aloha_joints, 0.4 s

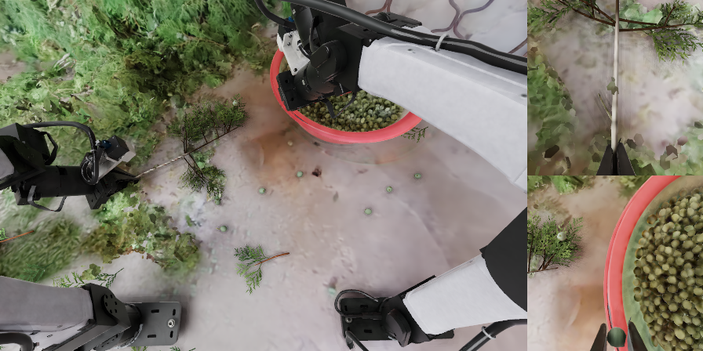R joints 23 102 81 -38 1 0, 416 -74 155, 49 20 -85, 38 -92 0, 15. L joints 29 99 47 -36 40 86, 286 286 32, 34 -55 -77, -84 -54 2, 3. Camera 50 -6 567, 41 -1 -91, -2 -100 0
[0.507, 1.734, 0.819, -0.632, 0.703, 1.497, 0.03, 0.402, 1.781, 1.421, -0.664, 0.017, 0.007, 0.16]

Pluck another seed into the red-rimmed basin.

[0.507, 1.734, 0.819, -0.632, 0.703, 1.497, 0.00, 0.248, 1.783, 1.482, -0.685, 0.012, 0.003, 0.13]
